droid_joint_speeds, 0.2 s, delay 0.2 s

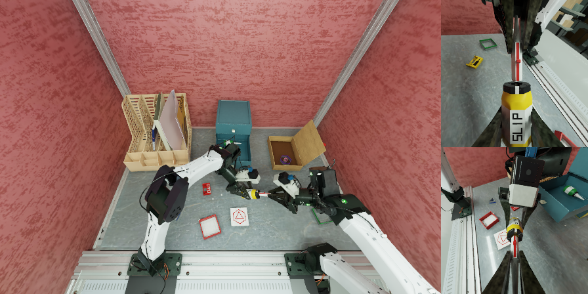R joints 11 52 43 -41 -47 -36, 205 -143 194, 29 79 -54, 92 -39 -9, 13. L joints -39 120 96 -61 58 70, 233 -67 138, -51 -69 -52, -86 47 21, 38. Camera -47 59 799, 63 -1 -78, 0 -100 1

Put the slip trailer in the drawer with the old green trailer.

[0.05, 0.01, -0.01, 0.05, 0.02, 0.05, 1.00, 0.00, 0.00, 0.00, 0.00, 0.00, 0.00, 1.00]
